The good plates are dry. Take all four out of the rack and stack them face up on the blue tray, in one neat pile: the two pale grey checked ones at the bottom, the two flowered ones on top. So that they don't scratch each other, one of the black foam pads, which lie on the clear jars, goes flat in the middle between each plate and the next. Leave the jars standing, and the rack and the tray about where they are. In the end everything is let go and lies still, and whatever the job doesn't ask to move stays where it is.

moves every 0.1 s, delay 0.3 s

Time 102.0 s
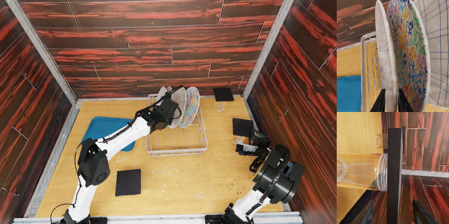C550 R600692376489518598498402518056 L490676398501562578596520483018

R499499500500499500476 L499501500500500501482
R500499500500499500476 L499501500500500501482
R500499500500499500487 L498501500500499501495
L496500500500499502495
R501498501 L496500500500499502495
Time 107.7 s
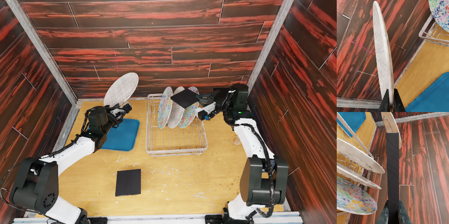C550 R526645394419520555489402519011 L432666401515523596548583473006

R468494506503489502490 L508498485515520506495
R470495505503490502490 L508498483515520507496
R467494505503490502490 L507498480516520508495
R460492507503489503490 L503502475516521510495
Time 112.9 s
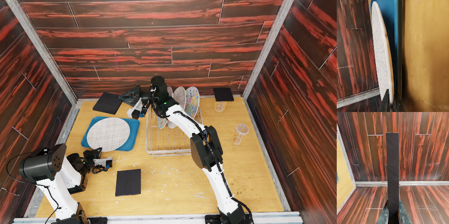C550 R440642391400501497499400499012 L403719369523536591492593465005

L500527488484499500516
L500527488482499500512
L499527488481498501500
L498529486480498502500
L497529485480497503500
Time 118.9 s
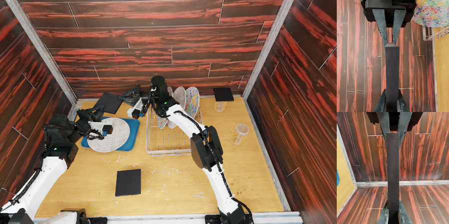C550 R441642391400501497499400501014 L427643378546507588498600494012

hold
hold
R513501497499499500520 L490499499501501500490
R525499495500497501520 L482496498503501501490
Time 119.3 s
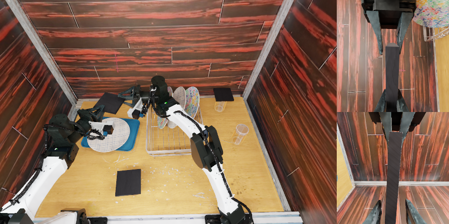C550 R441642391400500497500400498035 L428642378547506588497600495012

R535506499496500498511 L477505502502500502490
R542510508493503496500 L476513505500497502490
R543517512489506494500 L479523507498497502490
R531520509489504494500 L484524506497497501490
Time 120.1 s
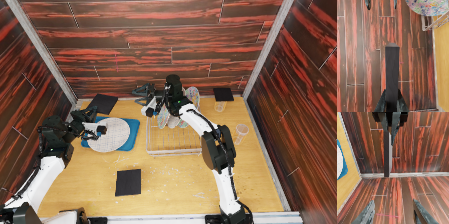C550 R457643394400504503496400504055 L418647380543507590495600495012

R496487501493508492500 L487534509496494502490
R498496501491509490500 L485534510497493503490
R498494501491510489500 L482542512495492503490
R498498501492507491500 L484535509495493502490
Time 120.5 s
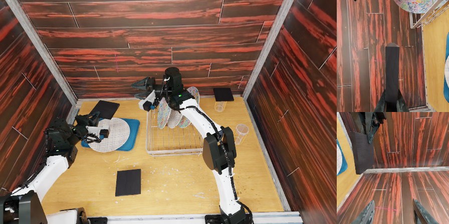C550 R457634396401509510492401507055 L416658382541514590493599488012

R504499501493507492500 L485534508495493502490
R510503503493507492500 L485534508496493503490
R515498503495508492500 L484543510495492503490
R514496502496506494500 L486539507495493502490
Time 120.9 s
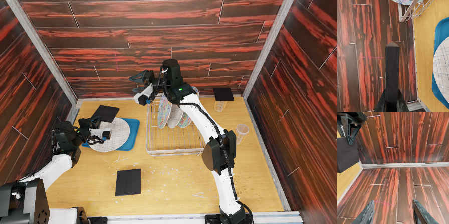C550 R457625395403514518488401509055 L413670385536520591492598482012

R523500507496506495500 L485537507495493502490
R534506513495507495500 L485534508497494502490
R544506516495508496500 L484540510497493503490
R546506515495508497500 L486546507495494502490
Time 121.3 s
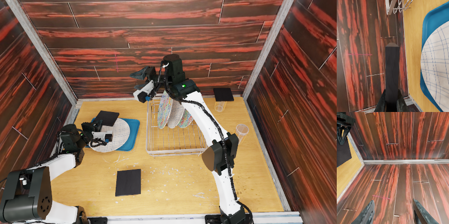C550 R460620394404518524484402510055 L411682387531526591491596475012

R539508510495506498500 L489543503495495502490
R529512507495503498500 L491534502497496501490
R521516506495501499500 L492527501499496501490
R515517505494500499500 L493523499499497501490
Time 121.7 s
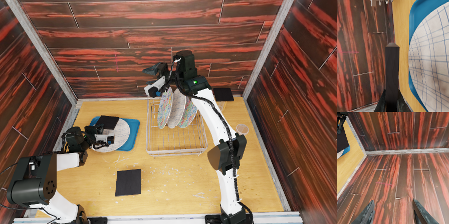C550 R474618400408521533483402513055 L408695390526532591490595469012

R511516504495499499500 L494520498498498500490
R508511502496499500500 L495517497
R507510500496499500500 L496516497498498500490
R506511500496499500500 L496516496497498500490
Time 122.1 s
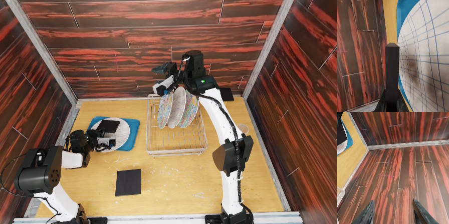C550 R481620402410522537483403516055 L407703390524535590490594466012

R506508501497499500500 L496516495497498500490
R506508501 L496516495497499500490
R506508501 L497518495496499499490
R504508500497498500500 L497516495497499499490
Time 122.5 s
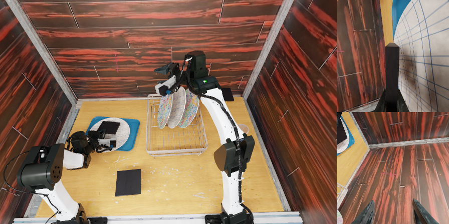C550 R483621403410523537482403518055 L407706390524536590490593466012

R502507500 L497512496497499499490
R501507499498498500500 L497509496
R500507499 L497508496
R500507499498498500500 L497508496
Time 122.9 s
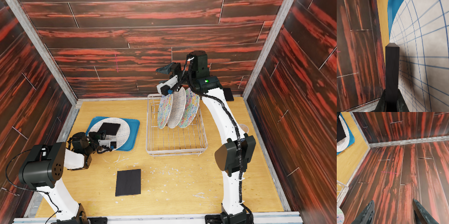C550 R485621403410523538483403518055 L407709390524537590490593464012

R500507499498498500500 L497508496
R500506499 L497507496
R501505500 L497506497
R501503500 L499503499
R500502500
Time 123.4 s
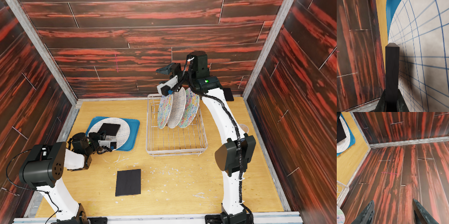C550 R485622403410524537482403519055 L406710389523538590490593464012

hold
hold
hold
R506502504500502500500 L500500500500500500519
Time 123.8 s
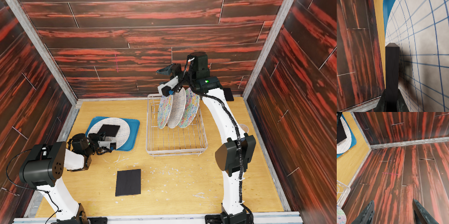C550 R485623403410524536482404519055 L406711389523539589491592462012

R513503508500503500500 L500500500500500500519
R523505513500506500500 L500508497493500501516
R529503515501507501500 L500516493486500502500
R534505516501508501500 L500514494484500504500
R536504517501509501500 L500505498486500505500
R525500512502506501500 L499498500491500505500
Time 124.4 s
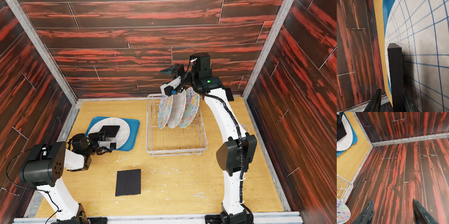C550 R490625406411525539483404522055 L406712388523541588491591460029

R526501512502507501500 L499499497492501505500
R529503513502507501500 L500501495491502505500
R523501510501506501500 L500498496493502505500
R528502512501508501500 L499496490494502505500
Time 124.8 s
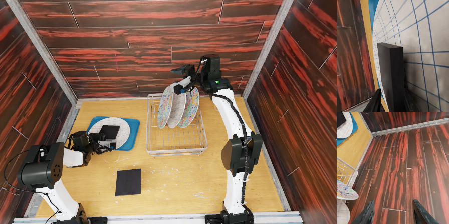C550 R501629411415526546484404524055 L405715387522552583490585449029

R531505513501508501500 L497496483494502504500
R524505510501507501500 L498497484495502504500
R529506512501508501500 L494496474493498501500
R531507512501509501500 L488497466490493499500
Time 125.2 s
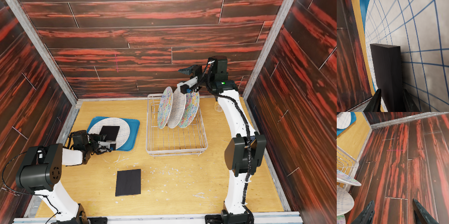C550 R510631415418525552486404525055 L405716385521558579488582443029

R524503509502507501500 L488496470491493499500
R528505509502508500500 L499485477493490496500
R530507509502509500500 L511478481493487493500
R526506508502508499500 L513480482493487493500
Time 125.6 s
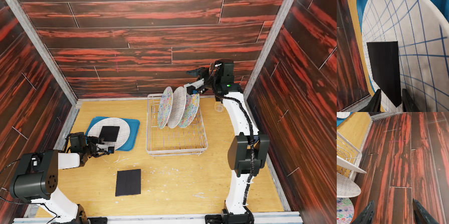C550 R519636418422526557488404527055 L403715379520561576489579439029

R526506508502508499500 L523480488493488492495
R524507508502507498500 L527487493492488491495
R525510507502507498500 L533485497492488490500
R520507506502506498500 L524482501496489493500
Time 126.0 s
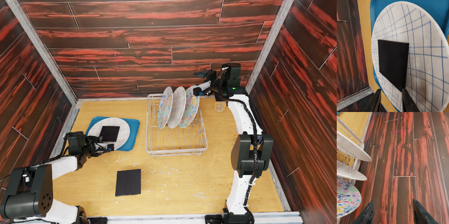C550 R528640420426526562489405528055 L406706375515561577500578438029

R521508506502506497500 L522476503498488493500
R522508505503506497500 L525475502498487492500
R525512505503507497500 L533472503498487491500
R521510504502506497500 L525475502499489493500
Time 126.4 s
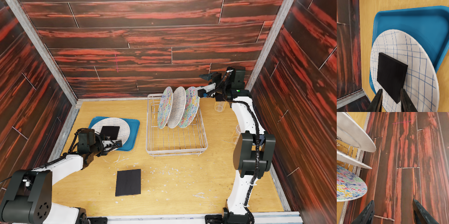C550 R535645421429527565490405529055 L417704375515565575511574433025

R521508505502506497500 L522474502499488492500
R521508505503506496500 L523475500499487492500
R525513504502507496500 L531472501500486491500
R521511504502506496500 L526476501500489492500
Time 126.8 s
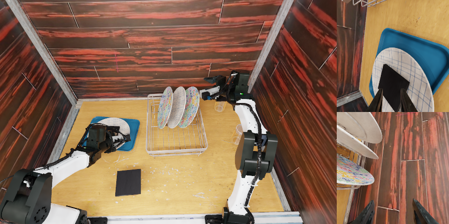C550 R541649422433529568490405530055 L428699376515565575523571434025

R522510504502506496500 L524479501500488492500
R522509504502506496500 L524483500498486492500
R525513503502507496500 L531481500498486491500
R521511503501506497500 L526484499499489493500
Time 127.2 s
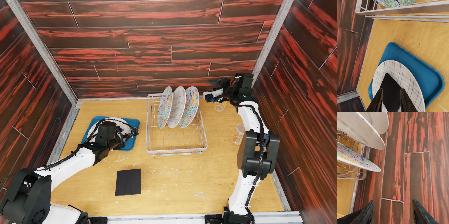C550 R548654422437530571489405531055 L439691377515562577535569437025

R522511504502506496500 L523484499500488493500
R523509504502505496500 L524485499500486493500
R526514504501506496500 L532483499500486491500
R522513504501506497500 L526484498500489493500
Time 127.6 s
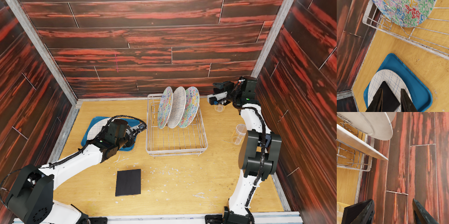C550 R554658422441532574488406532055 L450687378515561578547565440025

R522517504500506497500 L524484498501488493500
R523519504500506496500 L525485498501487492500
R527521505500506496500 L532484498502486491500
R523519505499505497500 L526487496502489493500
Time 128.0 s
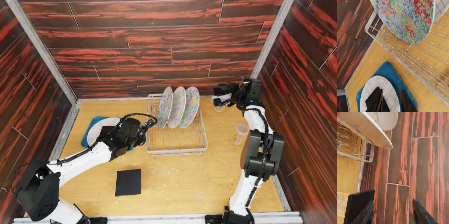C550 R560661422445532577487406531055 L461683377514560579558560445025

R524522506499505497500 L525487497502488493500
R524527506498506497500 L525487498502486492500
R528533506497506496500 L533485498503486491500
R524532506496506497500 L524488496503489494500
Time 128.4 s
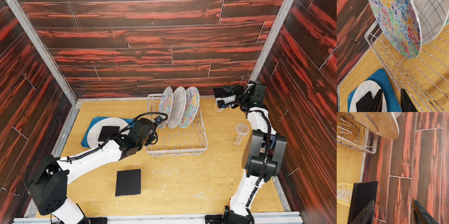C550 R567663421449533579486406530055 L473680377513557581568554451025

R525533506496506497500 L523489495503488493500
R525533505497506497500 L523489496504487492500
R529535504497506497500 L531486496505486491500
R530537504496507497500 L537487492506489491500
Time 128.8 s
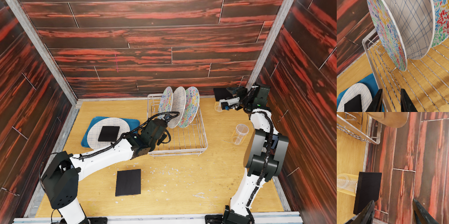C550 R574666422453534581485406531055 L484677377511554583578547459025

R529536504496506498500 L537487492506490491500
R526534504496506498500 L533488493506491492500
R520530504497505498500 L523489496505492494500
R519529503497505498500 L517494503504493497500
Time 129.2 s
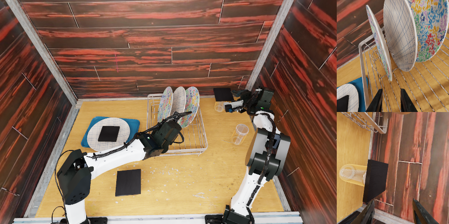C550 R581672421458536583484407532055 L497675376510549586586539468025

R517527503497504499500 L513498508503494499500
R517527503497504499500 L512501511503495500500
R516527503496504499500 L510503509503496501500
R512525503496503499500 L506500506502496501500
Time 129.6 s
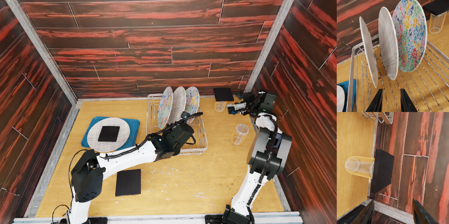C550 R586675421461537584484407533055 L507673376511545589591531473025

R510524503496503500500 L502496507503496501500
R509523503496503500500 L499494508503496501500
R510523503496503500500 L497495508503496502500
R510523503496503500500 L498497509502497502500
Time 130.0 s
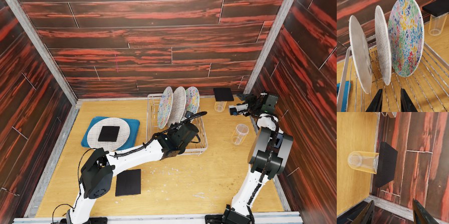C550 R590678421463538585483407534055 L512676379510545589592530475025

R510523503496503500500 L497498510502497502500
R510523503496503500500 L495498512502497502500
R509522503497503500500 L495496510502497502500
R507521503497502500500 L497495507502498502500
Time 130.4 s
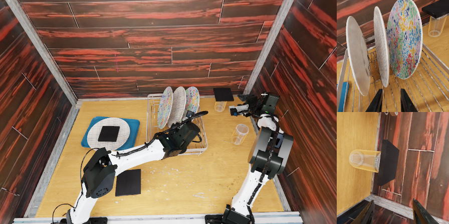C550 R591679421464538585483408535055 L513677380510544589592530475025

R506520503497502500500 L498494504502498502500
R505520503496502500500 L499493503502498502500
R505520503496502501500 L499493503502498503500
R505520503496502501500 L498494502502499503500
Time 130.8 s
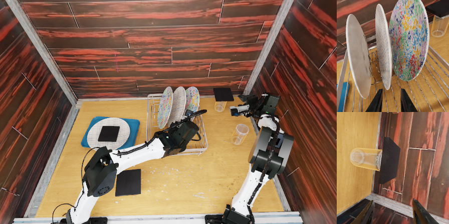C550 R592679421465539585483408535055 L512678382508544589593530477025

R505517503497502501500 L496497501502499503500
R504509502 L496500500501499504500
R503501501 L496500500500499503500
R501497501 L497501500
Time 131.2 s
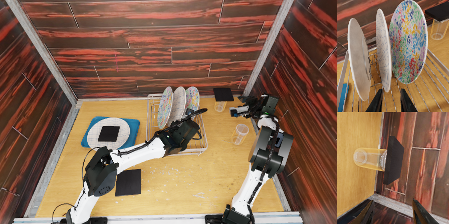C550 R592683421465541585484409537055 L512676383508543590593529477025

R500497501 L498501499
R500497501
R500498500
hold
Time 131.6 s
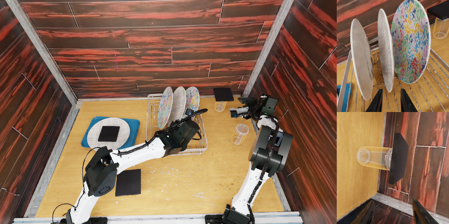C550 R593685421466541585484409538055 L511676383507543590592531478025

R499498500
hold
hold
hold
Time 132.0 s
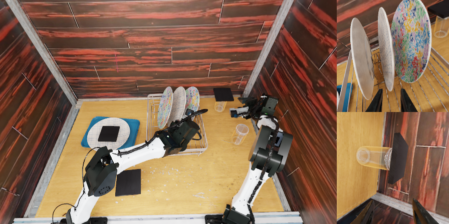C550 R593685421466541585484409538055 L511677383506543590592532478025

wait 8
R497502509 L502502506
R495506519500501500500 L503506512501500500500
R493510526 L503510519
R490516529 L502517522
R491517521 L502517518
